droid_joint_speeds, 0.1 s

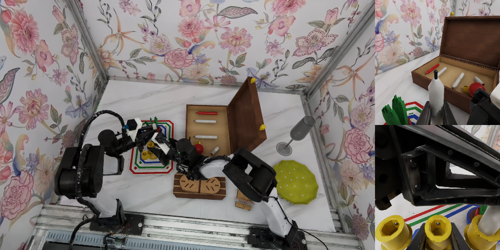R joints 56 129 69 49 -14 -2, 296 214 97, 33 92 -19, 94 -34 -1, 27. L joints 9 95 20 74 62 0, 338 210 161, 61 -79 -1, -79 -61 1, 14. Camera -101 41 899, 54 4 -84, 9 -100 2

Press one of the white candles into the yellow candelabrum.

[0.00, 0.00, 0.00, 0.00, 0.01, 0.01, 0.87, 0.01, 0.08, -0.01, 0.06, 0.05, 0.02, 1.00]
